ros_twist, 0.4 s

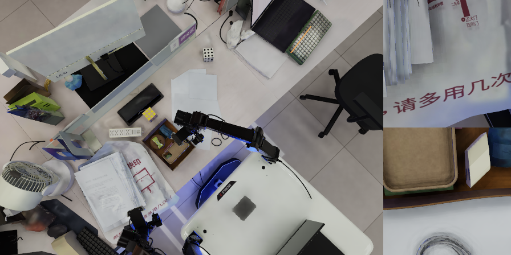R 403 -80 135, 3 23 -97, 100 -9 0, 83. L 270 352 177, 31 -15 -94, -43 -90 0, 87. Camera 307 0 1279, 9 -10 -99, -73 -69 0

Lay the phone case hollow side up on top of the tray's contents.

right_twist: {linear: {x: 0.012, y: -0.118, z: 0.012}, angular: {x: -0.04, y: 0.01, z: -0.11}}
right_gripper: {position: 0.082}
left_twist: {linear: {x: 0.000, y: 0.000, z: 0.000}, angular: {x: 0.00, y: 0.00, z: 0.00}}
left_gripper: {position: 0.088}
